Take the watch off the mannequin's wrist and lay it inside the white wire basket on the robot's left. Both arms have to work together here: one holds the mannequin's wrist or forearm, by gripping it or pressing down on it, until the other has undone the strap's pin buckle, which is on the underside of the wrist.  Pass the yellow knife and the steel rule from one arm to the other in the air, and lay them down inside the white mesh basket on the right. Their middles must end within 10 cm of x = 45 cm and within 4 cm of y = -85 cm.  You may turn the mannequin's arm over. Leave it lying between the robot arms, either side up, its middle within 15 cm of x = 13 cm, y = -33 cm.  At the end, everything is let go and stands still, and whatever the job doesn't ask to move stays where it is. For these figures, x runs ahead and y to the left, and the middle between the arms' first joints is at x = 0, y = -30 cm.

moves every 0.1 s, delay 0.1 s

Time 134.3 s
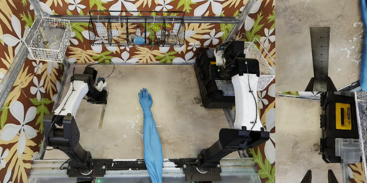C557 R595654374514582556599485498023 L456699359532594507594469487018

R467463500520500511500 L534469507504500486500
R468461502522500511500 L535470507504500486500
R466461502522500512500 L537469509505500486500
R457463500522499514500 L544466511506501484500
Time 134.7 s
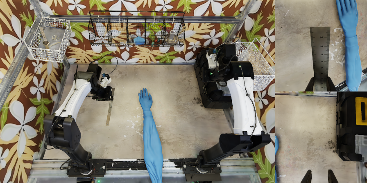C557 R583656371502584555600497501023 L466693361542590510590459486018

R467459504523499511500 L536471510505501486500
R468460505523500512505 L536470512505501486500
R466462505523501513505 L538469513505501485500
R457465502522500515500 L545465515507501483500
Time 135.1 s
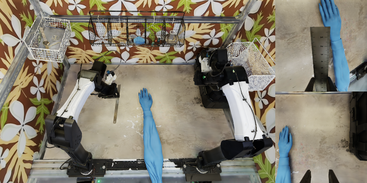C557 R572658367492583555600507504026 L475687363550586512586451486018

R467461505522501512500 L536469512507501486500
R468460506523501513500 L536467512507501485500
R466461506523502514500 L538465514507501485500
R458465502522500516500 L545461515508502483500
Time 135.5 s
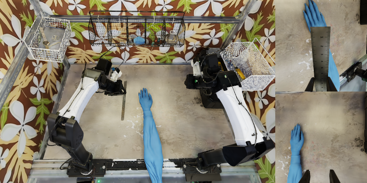C557 R561662364484582555599515506027 L485682366558580515581444485018

R468460506522501514500 L537467512507502486500
R468460508522502516505 L536466512507502485500
R465460507522502517505 L538464513507502484500
R456464503521501519500 L545459514508502482500
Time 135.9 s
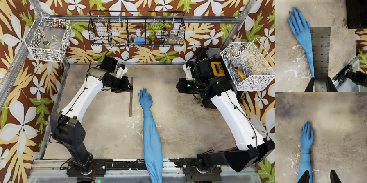C557 R553664361478581554597522508029 L493677368565574517576437483018

R466459506522502516500 L537464511508503485500
R466458508522503518500 L524470508507503488500
R463457507522503520500 L513475506506502492500
R457460504521502521500 L510479505505502493500
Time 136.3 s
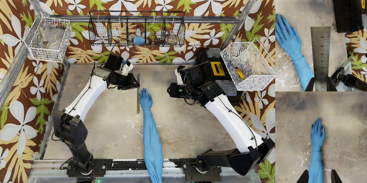C557 R540669357469579553595531511031 L502672371572567519570431481018

R467456507521503519500 L508480504505502494500
R467455509521503520505 L508481504505503494500
R463455508521503521505 L507483503505502495500
R458457505520502522500 L505488502504502497500
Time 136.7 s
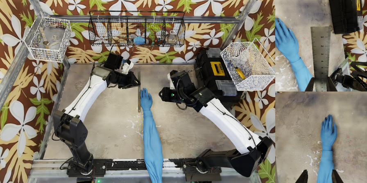C557 R530673354462576553592538512035 L503669372574564520567429479018

R465454507520503521500 L503495500
R470452511520504521500 L501498499
R472452512520505521500
R472452510519504520500
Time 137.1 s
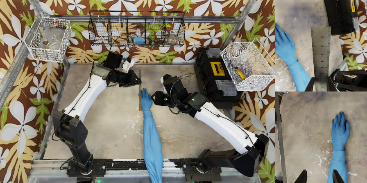C557 R521676351455572553588545515036 L504667372576562520565428477018

R475452510518503519500
R478451512518504519500
R481452512517504518500
R481454511517504517500
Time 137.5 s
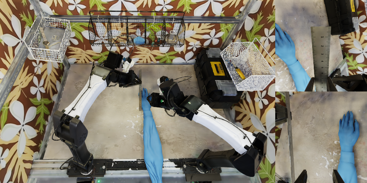C557 R516676350451569554586550515036 L505667372576562520565428477018

R482454511516503516500
R482455511516503516500
R482455511516503516500
R485456511516503515500
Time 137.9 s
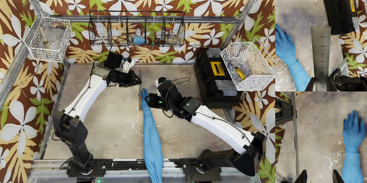C557 R513676349448566554584552516036 L505667372576562520565428477018

R488455511515504514500
R490453512515504514500
R490453512515504513500
R491453512515504513500
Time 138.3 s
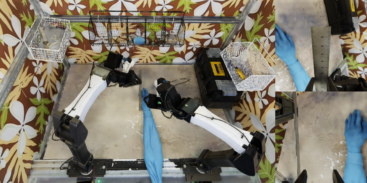C557 R512677349448566554583553516036 L505667372576562520565428476018

R491453512516503513500
R491454512515503513500
R493457511513502512500
R493463508511501511500
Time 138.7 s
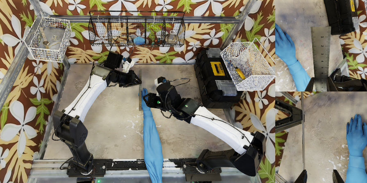C557 R511673350447561559582555517036 L505667372576562520565428476018

R494472507508501508500
R494482505505500506500
R495490503503500503500
R497497501
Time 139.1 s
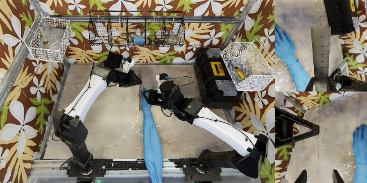C557 R510666352444552564578559520036 L505667372576562520565428476018

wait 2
R500502500
R500502500
R500502500
R501503500
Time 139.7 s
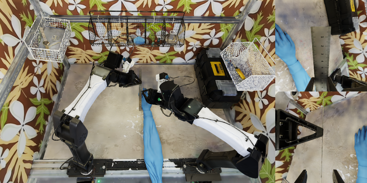C557 R509665352443551564577560521036 L505667372576562520565428476018

R500503500
R501504500
R501503500
R495510502
R490517505
R486522507
R486522508
R489521507
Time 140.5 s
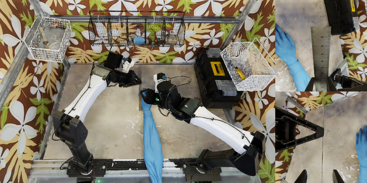C557 R506667354443552564578559521036 L505667372576562520566428477018

R493517504
R494516503
R494516503
R494517503
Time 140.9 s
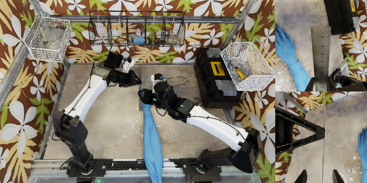C557 R504670355443551564577560522036 L505667372576562520566428477018

R495520503
R495520503
R495519502
R496516501
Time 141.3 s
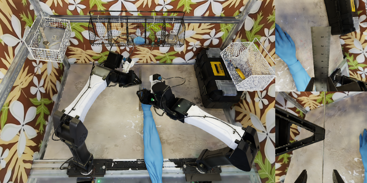C557 R502672356443551564577560522036 L505667372576562520566428477018

R498514500
R500513500499500499495
R500513500499500499495
R500514500498500499490
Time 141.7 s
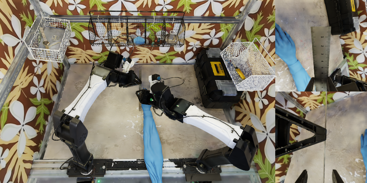C557 R501672356442550564577560522035 L504667372575562520566428477018

R501514500498500499490
R501512500498500499490
R500507500499500499490
R500501500500500500490
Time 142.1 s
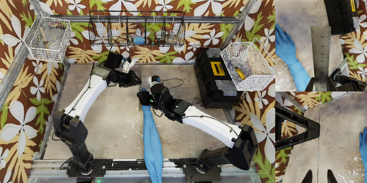C557 R502676356443552564578560521019 L504667372575562520566428477018

R500499500500500500491
R500499500500500500493
R500499500500500500495
R502500500500500500495
